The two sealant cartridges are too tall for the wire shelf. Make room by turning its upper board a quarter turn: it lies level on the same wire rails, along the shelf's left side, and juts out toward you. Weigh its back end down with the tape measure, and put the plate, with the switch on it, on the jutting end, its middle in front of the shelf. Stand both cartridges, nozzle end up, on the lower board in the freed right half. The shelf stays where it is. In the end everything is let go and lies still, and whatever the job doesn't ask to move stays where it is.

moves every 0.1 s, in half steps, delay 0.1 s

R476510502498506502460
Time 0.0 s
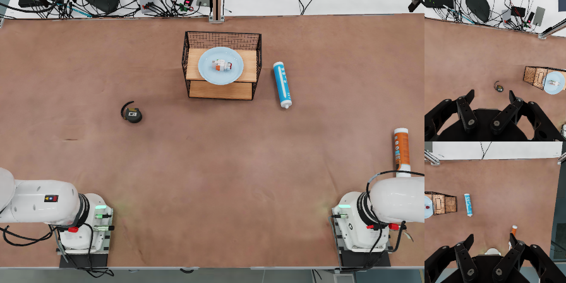C570 R646631397501600500600499499089e638585281 L384644424510599504599490507089e375588302

R454520504496514504460
R408536508496526506460
R370550510494536510462
R344558510496542508477
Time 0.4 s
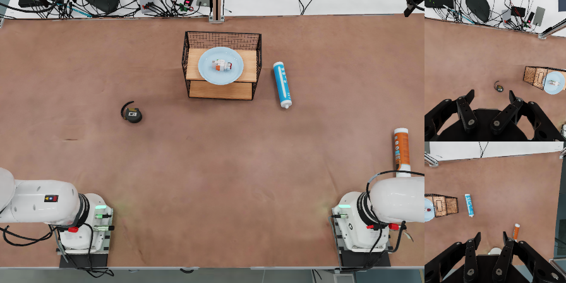C570 R640634397500600498600500492054e637585282 L384644424510599504599490507089e375588302

R332562508498544508487
R330564502502544506500
R332564496504542506500
R334564488508542504500
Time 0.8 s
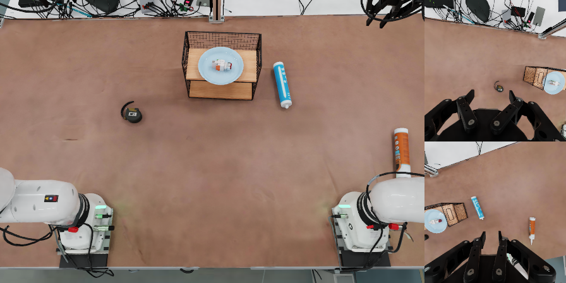C570 R616643399497600497596502471036e635585283 L384644424510599504599490507089e375588302

R336564482512540502500
R338564476514540502500
R340564470518538502500
R346566466520536504500
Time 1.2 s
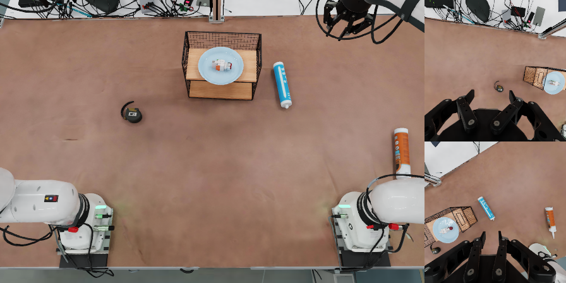C570 R591654398497600502588504453036e632585282 L384644424510599504599490507089e375588302

R352566464522536504500
R358568462524534504500
R364568464526534504500
R372570468528530504500
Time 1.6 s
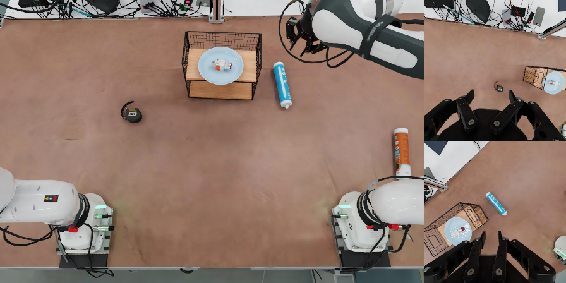C570 R566665393495599512579511439036e629585281 L384644424510599504599490507089e375588302

R376574472528530508500
R380576480528526512500
R384580486526524516500
R394580494524522520500
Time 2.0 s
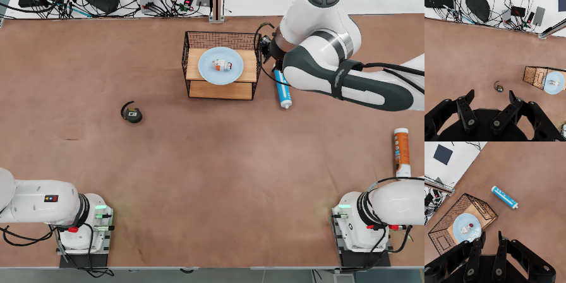C570 R546676388493596526568524431036e626586281 L384644424510599504599490507089e375588302

R400578498522520524500
R414574504518516526500
R424570506516514528500
R438564510514512528500
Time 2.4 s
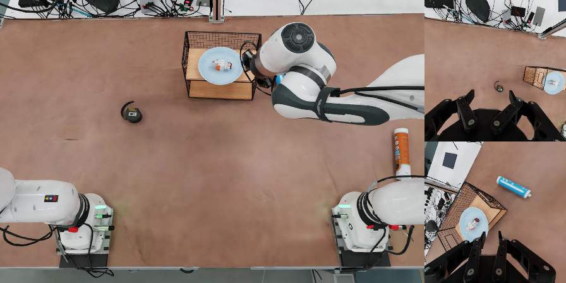C570 R532688388485591538558539428036e623587287 L384644424510599504599490507089e375588302

R446560512512512528500
R456552516510510526500
R464548520510508526500
R476530518506506518500
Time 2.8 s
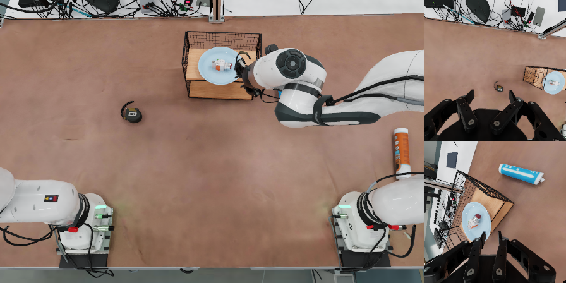C570 R524697389476586545548551428036e621589296 L384644424510599504599490507089e375588302

R484516512502504512500
R486502506
R484490504
R486486504
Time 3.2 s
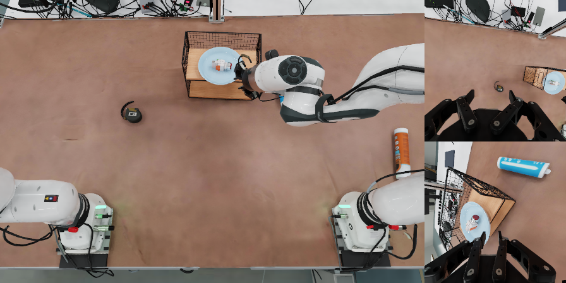C570 R524702390473585545544553427036e621590301 L384644424510599504599490507089e375588302

R486486504
R490490506
R494494504
R498498504
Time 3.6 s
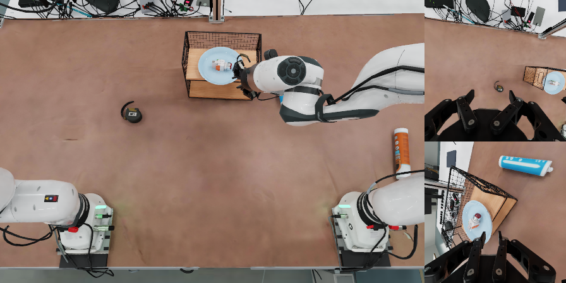C570 R522700390472584547543555428036e621590301 L384644424510599504599490507089e375588302

hold
hold
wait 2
R498514512
R498528524
